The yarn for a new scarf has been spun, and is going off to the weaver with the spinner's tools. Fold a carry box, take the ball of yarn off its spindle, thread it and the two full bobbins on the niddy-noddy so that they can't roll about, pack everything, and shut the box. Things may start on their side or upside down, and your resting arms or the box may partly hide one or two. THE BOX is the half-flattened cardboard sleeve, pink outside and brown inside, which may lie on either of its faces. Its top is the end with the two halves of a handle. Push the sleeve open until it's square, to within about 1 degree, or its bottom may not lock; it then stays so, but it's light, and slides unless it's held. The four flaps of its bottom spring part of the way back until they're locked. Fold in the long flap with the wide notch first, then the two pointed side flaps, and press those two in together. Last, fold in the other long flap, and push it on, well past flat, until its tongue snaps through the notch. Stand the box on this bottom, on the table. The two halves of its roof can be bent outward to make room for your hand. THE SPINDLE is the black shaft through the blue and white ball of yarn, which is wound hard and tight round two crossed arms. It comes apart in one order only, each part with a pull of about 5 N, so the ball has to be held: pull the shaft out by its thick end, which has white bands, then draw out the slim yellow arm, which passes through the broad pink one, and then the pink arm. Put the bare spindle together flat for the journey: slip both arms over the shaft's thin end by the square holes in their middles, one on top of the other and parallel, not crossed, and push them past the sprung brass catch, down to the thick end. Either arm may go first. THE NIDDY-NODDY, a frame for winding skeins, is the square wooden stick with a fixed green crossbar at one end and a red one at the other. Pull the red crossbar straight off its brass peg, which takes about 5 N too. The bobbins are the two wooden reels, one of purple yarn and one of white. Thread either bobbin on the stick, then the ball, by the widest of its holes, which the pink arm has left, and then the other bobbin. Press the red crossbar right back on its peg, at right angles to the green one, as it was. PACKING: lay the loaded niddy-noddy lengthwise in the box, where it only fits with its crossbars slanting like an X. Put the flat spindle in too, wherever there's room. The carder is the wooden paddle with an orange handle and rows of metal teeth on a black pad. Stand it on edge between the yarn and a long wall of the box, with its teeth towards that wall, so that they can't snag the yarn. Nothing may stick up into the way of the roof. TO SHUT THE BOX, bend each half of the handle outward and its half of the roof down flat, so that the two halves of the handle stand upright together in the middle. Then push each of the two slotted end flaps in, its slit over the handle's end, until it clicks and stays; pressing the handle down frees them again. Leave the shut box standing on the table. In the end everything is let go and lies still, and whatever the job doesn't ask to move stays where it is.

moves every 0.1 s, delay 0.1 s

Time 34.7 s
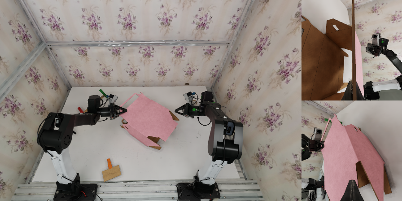C550 R544682382418544538553582519000 L470687388595520523524404483003

R508495470487524522500 L494527493491498503498
R507498471488521522500 L495527493491498503498
R506507474490518521500 L495527493491498503498
R505516476491517520500 L495527493491498503498
R503533481495513515500 L494527493491498503498
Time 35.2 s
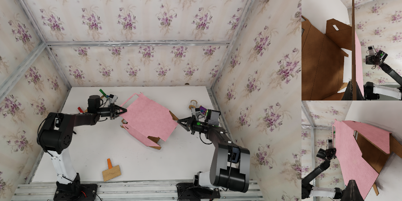C550 R545686364419531550528595486000 L470687388595520523524404483003

R502544486499510510500 L494527493491498503498
R504528498504506504500 L494527493491498503498
R506511507508504500500 L494527493491498503498
R507492513512503496500 L494527493491498503498
R506493511511503496500 L495527493491498503498
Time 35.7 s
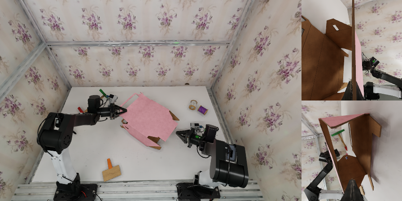C550 R544697359420526554516596478000 L470687388595520523524404483003

R505497508507503497500 L495527493491498503498
R505499506506503497500 L495527493491498503498
R504501504504502497500 L494526493491498503498
R503503503502502497500 L494527493491498503498
R503503503501502498500 L494527493491498503498
